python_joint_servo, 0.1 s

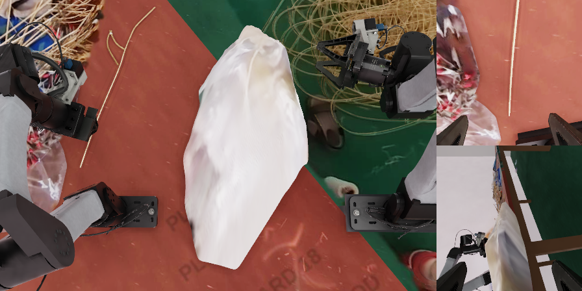R joints -1 123 31 68 -67 68, 345 -159 47, 37 92 -16, -8 -14 -99, 92. L joints 21 73 49 -64 1 36, 190 378 99, 5 -1 -100, -27 -96 -1, 91. Camera 5 7 876, 17 8 -98, 0 -100 -8
right.servo_j([-0.014, 2.152, 0.543, 1.185, -1.168, 1.196])
right.gripper.move(0.092)
left.servo_j([0.366, 1.274, 0.859, -1.109, 0.022, 0.637])
left.gripper.move(0.091)

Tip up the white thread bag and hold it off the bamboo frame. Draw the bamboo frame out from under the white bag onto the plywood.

left.servo_j([0.374, 1.267, 0.914, -1.147, 0.056, 0.668])
left.gripper.move(0.092)
